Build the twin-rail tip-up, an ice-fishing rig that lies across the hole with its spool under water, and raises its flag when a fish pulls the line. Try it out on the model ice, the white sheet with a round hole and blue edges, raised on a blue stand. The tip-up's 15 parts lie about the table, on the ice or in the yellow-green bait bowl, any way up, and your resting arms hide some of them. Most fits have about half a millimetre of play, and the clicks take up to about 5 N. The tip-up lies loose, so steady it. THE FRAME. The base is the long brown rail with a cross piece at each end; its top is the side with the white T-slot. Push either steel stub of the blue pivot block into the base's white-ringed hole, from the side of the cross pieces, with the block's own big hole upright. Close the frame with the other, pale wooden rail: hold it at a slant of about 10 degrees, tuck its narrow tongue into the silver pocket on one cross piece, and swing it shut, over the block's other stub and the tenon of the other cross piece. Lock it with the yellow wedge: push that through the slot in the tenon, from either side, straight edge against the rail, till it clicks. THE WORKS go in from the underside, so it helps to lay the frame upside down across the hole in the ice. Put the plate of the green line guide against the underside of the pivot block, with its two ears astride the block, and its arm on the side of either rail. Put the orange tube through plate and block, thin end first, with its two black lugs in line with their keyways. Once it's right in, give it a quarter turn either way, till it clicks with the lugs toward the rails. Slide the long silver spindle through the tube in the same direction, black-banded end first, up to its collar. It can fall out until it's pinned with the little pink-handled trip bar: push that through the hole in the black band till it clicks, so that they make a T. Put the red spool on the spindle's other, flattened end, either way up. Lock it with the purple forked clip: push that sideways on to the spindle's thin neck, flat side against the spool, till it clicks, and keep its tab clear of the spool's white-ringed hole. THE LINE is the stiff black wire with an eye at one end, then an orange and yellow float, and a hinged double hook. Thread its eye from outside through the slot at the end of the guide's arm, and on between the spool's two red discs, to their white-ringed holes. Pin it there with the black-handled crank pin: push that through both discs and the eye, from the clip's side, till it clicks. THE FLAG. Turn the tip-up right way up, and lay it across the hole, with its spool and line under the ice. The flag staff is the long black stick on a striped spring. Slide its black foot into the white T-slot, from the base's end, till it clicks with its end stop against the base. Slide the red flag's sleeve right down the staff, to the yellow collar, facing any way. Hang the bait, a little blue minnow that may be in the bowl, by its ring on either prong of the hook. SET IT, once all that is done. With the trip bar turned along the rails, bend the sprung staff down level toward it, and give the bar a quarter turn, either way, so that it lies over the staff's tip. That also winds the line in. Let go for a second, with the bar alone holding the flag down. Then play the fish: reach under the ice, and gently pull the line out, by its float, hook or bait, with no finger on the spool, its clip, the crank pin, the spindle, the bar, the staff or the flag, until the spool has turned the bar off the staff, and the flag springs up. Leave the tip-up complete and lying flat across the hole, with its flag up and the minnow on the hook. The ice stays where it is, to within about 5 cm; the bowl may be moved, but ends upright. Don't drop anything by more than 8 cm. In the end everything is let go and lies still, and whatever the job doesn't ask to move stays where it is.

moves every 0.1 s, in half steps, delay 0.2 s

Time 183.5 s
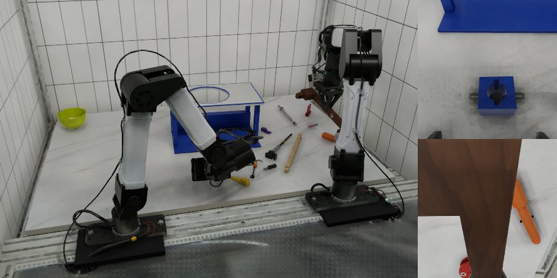C529 R601635549500600500593500536012 L497661500480552583598504521066

L507476506506498493500
L505476503504498493500
L505478503504498493500
L507478506506498493500
L507478506506498493500
L507478504504498493500
L505478503503498495500
L505478503503498495500
L507478506506498493500
L507478506506498493500
L509478506506498493500
L507478504504498493500
L507478504504498493500
L507478506504498493500
L507478506506498493500
L507478504506498493500
L507478504504498493500
R479492493499504506490 L504462493509500488500
R458484486495510513490 L502444480513502480500
R433472479493516521490 L501426469516506473500
R413462474492520527490 L499422467519506469500
R419462478494518525490 L495436474516502475500
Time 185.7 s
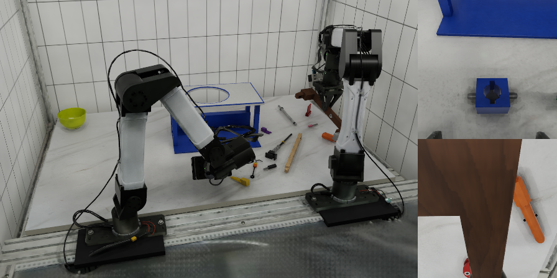C529 R599635549498600498594502533012 L498657498485550585598498519066

R420458474492520525490 L500440480515502477493
R417454469492524527490 L504438482516504475493
R407448467491524529490 L507432479518506473500
R428456474495520523490 L505446487515502479500
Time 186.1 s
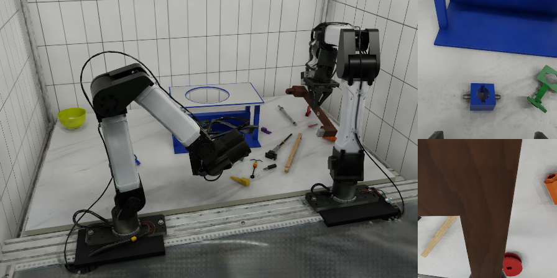C529 R586631546486599494596515525012 L499647493496544590598483513060

R428456474494520525490 L512444490515502477500
R424454473492522527490 L516440491514504474500
R410450470491524531490 L522426486518506467500
R428456476494520525490 L514438491514504472500
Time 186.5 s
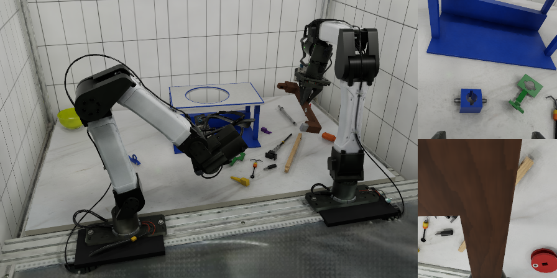C529 R576627543476597492596525515012 L501640491503539592596473508060

R428454474494520525490 L516440493514504474494
R424450473492522527490 L520440494516506475494
R409446469491524531490 L527428490517508469500
R428452476494518525490 L520438492514506474500
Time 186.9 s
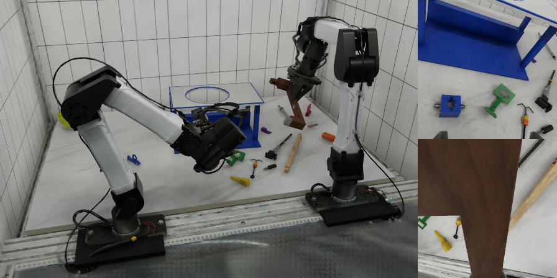C529 R566622539466594491594534506012 L504632489511532594592460503055

R428450476494520527490 L524434495514506472500
R423450477493522529490 L526430495516506473500
R413446476493522531490 L532420495517508469500
R407444475493522533490 L536410496519510463500
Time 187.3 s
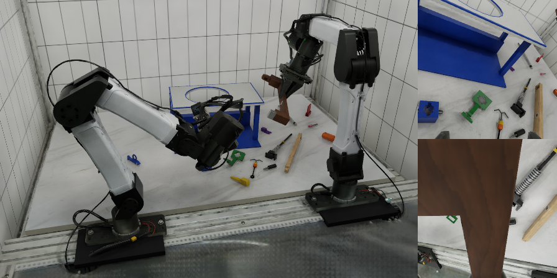C529 R557618535458590489591542497012 L508625488517525595587451497055

R415448477493522533490 L537408498519510463500
R430458484493518529490 L531418499518508467500
R443464487494516525490 L532428503514508472500
R451470491495512521490 L532438505512508476500
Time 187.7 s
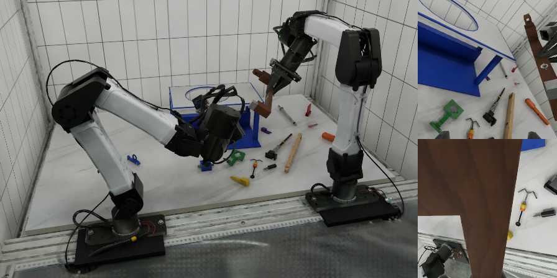C529 R545612531448585490585551487012 L513616487523514596580441490055

R455474492496510520490 L533446507511508480500
R461476491498508518490 L532448505508508481500
R473480494501504515490 L531448507508508481500
R480482496501502513490 L529450509506508481500
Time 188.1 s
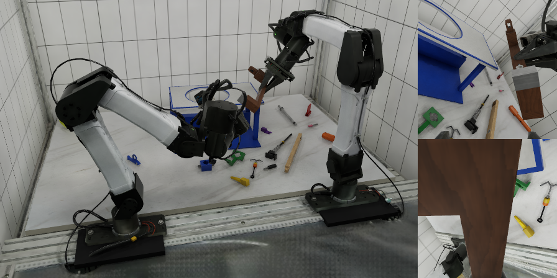C529 R539610530442581491580556478012 L517611488526507596575436485055

R484482498504500511490 L527454508506508483500
R486484499504500511490 L527456508505508485500
R486484499504498509490 L527456508507508485500
R486484497504498509490 L524458510507508485500
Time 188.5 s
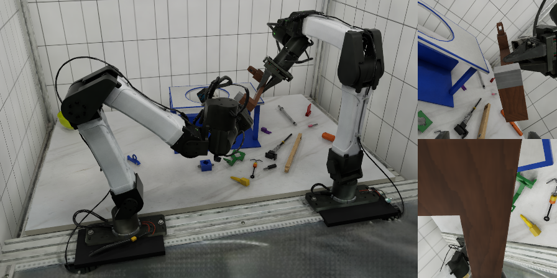C529 R539610530441580492579556477012 L519608489526505596573434483055

R486484497504498509490 L519462506505508487500
R486484497504498509490 L516464504505508487500
R486484497504498509490 L514464503503506488500
R486484497504498509490 L514466503503506488500
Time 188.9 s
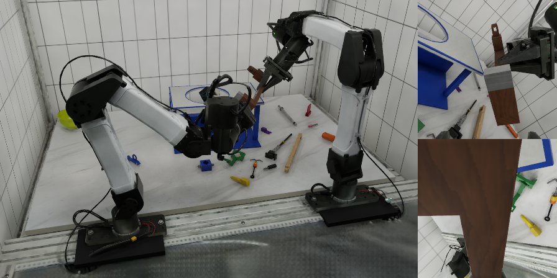C529 R538609530441580492579556476012 L521607490527503596571432482055

R486484497504498509490 L512468503502506490500
R488486497504498509490 L512472503502506492500
R492490498505498507490 L512474503502506492500
R494496499 L512474503502506492500
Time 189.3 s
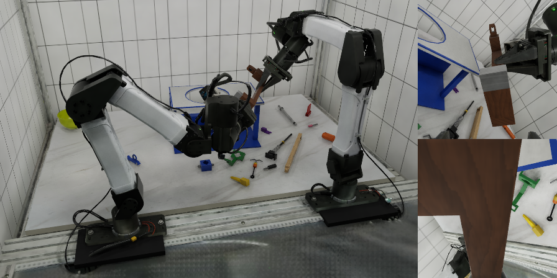C529 R537608529439579492578558477012 L521606490527502596571432482055

L510474502502506492500
L512474503502506492500
L512474503502506492500
L512474503502506492500
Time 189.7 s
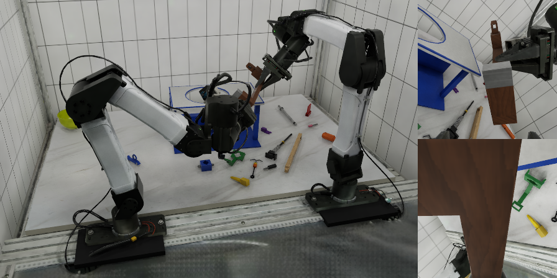C529 R537607529438578493577560478012 L521606490527502596570431482055

L510474502502506492500
L510474502502506492500
L510478500502506492500
L508482500501504494500
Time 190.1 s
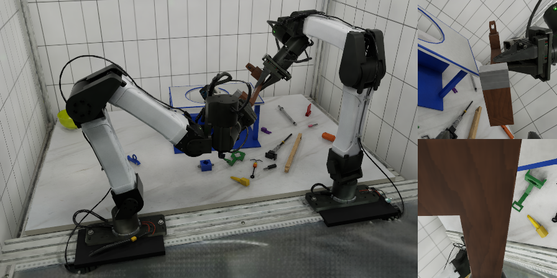C529 R537608529437578493577560478012 L521605490528502596570431481055

L506482501501504494500
L506482501501504494500
L506482501501504494500
L506482501501504494500
L506482501501504494500
L506484499501504494500
L502486498
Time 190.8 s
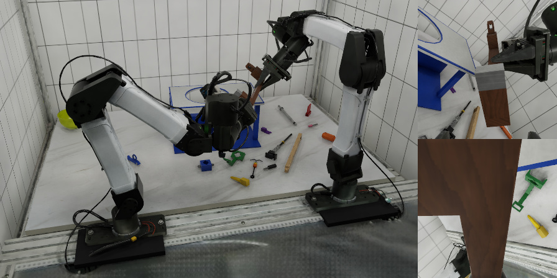C529 R537608529437577493577560478012 L522605490529501596569430480054

L500490500
L500492500
L498492500
L498492500
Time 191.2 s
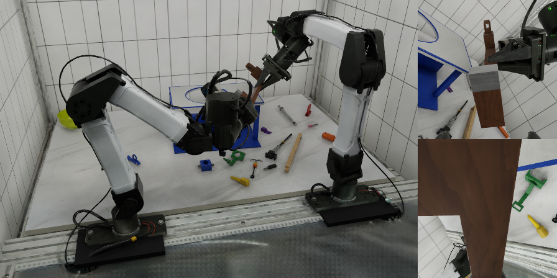C529 R537608529437577493577560478012 L522604490530501595568430479054

L502492511500498490500
L505494522498498483500
L509496531495496474500
L515502532494498472500
L516502530495500476500
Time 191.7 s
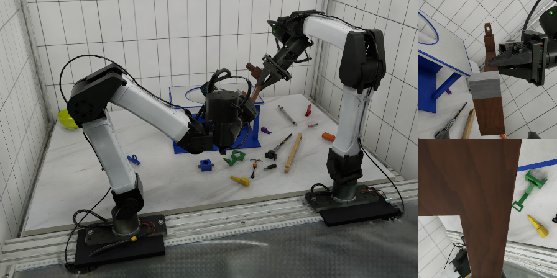C529 R537608529437577493577560478012 L522604493528501596566427481054

L515498526498502483500
L514494522499502487500
L513494517500504490500
L513498517499502494500
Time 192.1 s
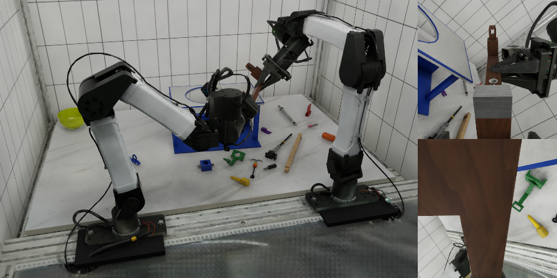C529 R537608529437577493577560478012 L524604498527500596561422484054

L510500512499502494500
L511500513
L509500514
L508500512
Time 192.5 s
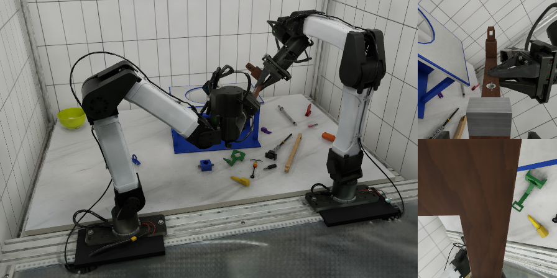C529 R537608529437577493577560478012 L525604500527500596560422483054

L507500506
L506500501
L506500499
L504500499
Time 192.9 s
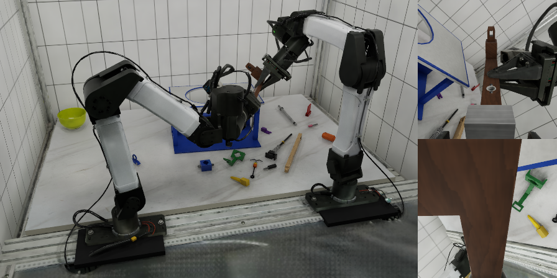C529 R537608529437577493577560478012 L525604502527500596560422483054

L504500501
L504500501
L504498501
L504500501
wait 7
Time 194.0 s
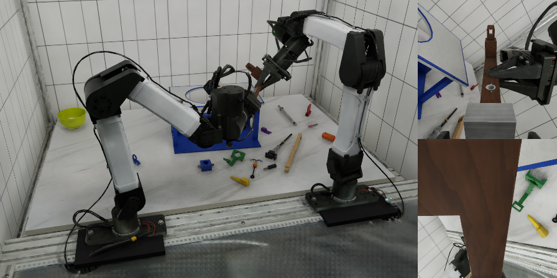C529 R537608529437577493577560478012 L526604502528500596559421483054

hold
L500498500500500500460
L500500500500500502460
L500500500500500502466
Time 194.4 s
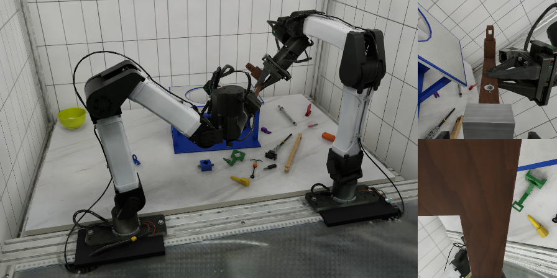C529 R537608529437577493577560478012 L526604502528500596558420483034

L500500498500500502477
L500500498500500502477
L500500500500500502477
hold
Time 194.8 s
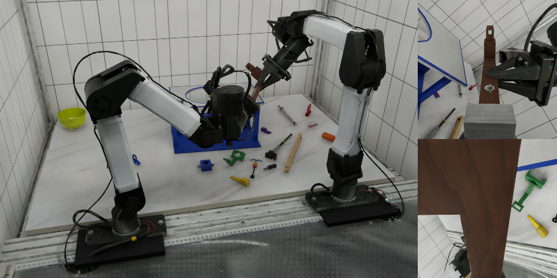C529 R537608529437577493577560478012 L526604502528500596558420483024

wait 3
R500500500500500500514
R500500500500500500514
R500500500500500500512
hold
L500494498
L500494498
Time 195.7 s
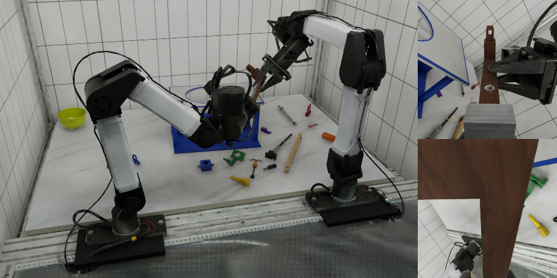C529 R536607529437577493576561478024 L526605502528501596559421484024

L500494500
L500496500
R514488503 L500494498
R524476503 L500496498
R534462505 L500496498
R538456506 L500496500
R528472502 L500496498
R516494500492498498500 L500496498
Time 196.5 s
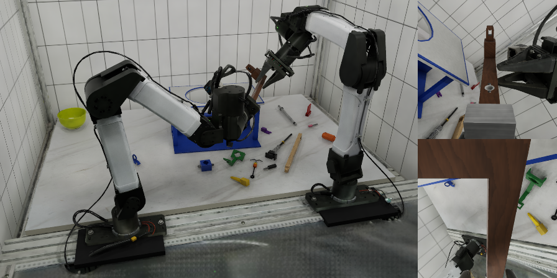C529 R540602530436577495576562480024 L526604502527501596559421484024

R508508500490498498500 L500496498
R505510503492500498500
R503506507494500499500
R503504507
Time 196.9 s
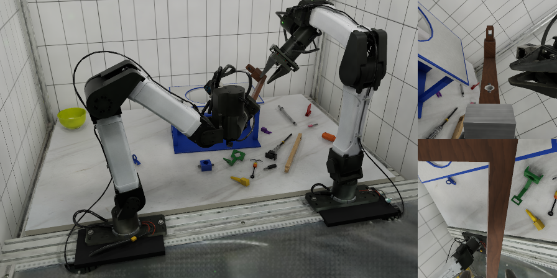C529 R541600529437577494577561480024 L526604502527501596559421484024

R503504507
R502504509
R502504509
R502504511
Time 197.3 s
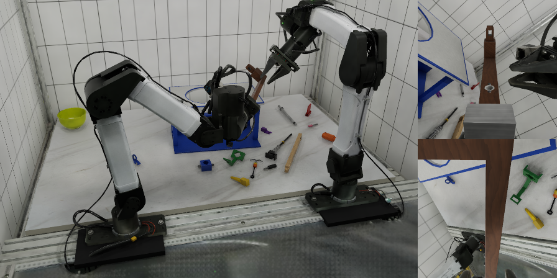C529 R541600528437577493577561480024 L526604502527501596559421484024

R502504509
R503502507
R503500505
R503500505
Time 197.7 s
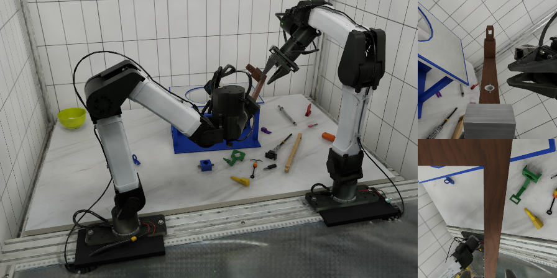C529 R541601529437577493577561480024 L526604502527501596559421484024

R503500505
R503500507
R503500507
R501500504
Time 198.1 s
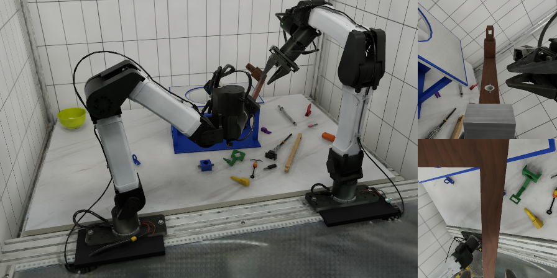C529 R542601529437577492577561480024 L526604502527500596558421484024

hold
hold
hold
hold
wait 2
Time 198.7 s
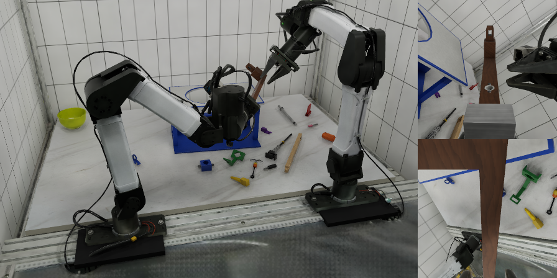C529 R542601529437577492577561479024 L526604502527500596558421484024

hold
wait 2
R507494497502496498500 L479490501500494500490
R512488492503492497500 L459482501500490500490
R502502480507482495500 L439472499500484500490
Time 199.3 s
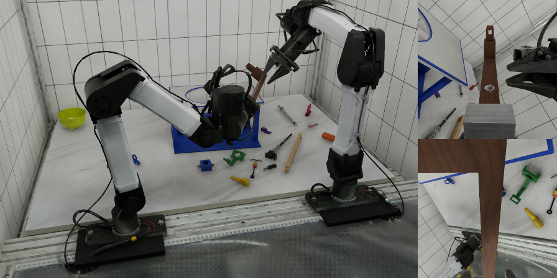C529 R542601529437577492577560479024 L526604502527500596558421484024

R491520465510472492500 L423466497500478500490
R483536457510466490507 L410472500499474504490
R478542452515462489507 L405482503496472509490
R484536462517468489500 L413494503495474513490
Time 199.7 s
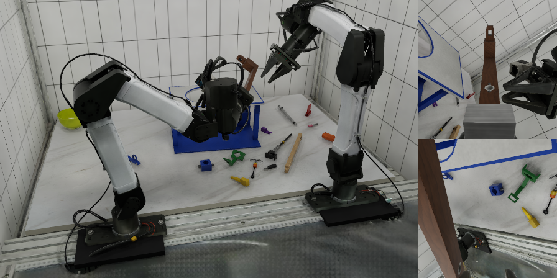C529 R541601527439578487579560489027 L518595501520497598554417486024

R486530472520470492500 L414498501495474515490
R486528478522472493500 L412500501492474517490
R484530478522470493500 L407496502492472517490
R489524483520478494500 L428502500493478515490
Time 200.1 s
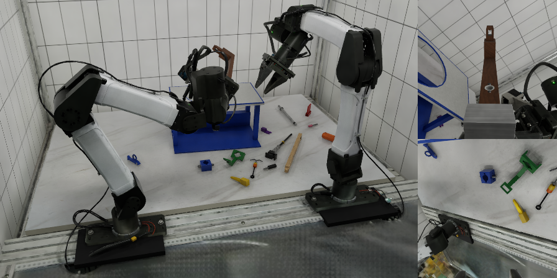C529 R537607521444581481582558504031 L505589501508497600555417493024

R489524485520476494508 L430498501493478515490
R487526487520474492508 L426494500493476515490
R482530482520470492500 L414482499495474511490
R476540478523464491500 L407472495496472507490
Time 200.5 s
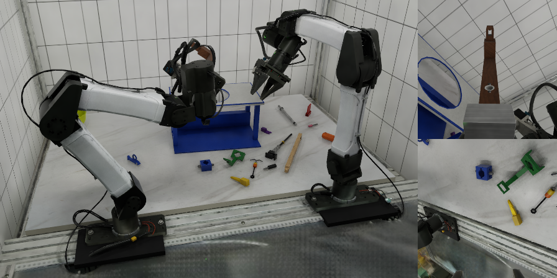C529 R534610518448583479581555518038 L494586501497499600558418501024

R474550478523460489500 L405472495496472509490
R480542487519470490500 L433486497493480511490
R477546491519468490508 L443494497493482513490
R476554490521464488508 L449496499493484515490
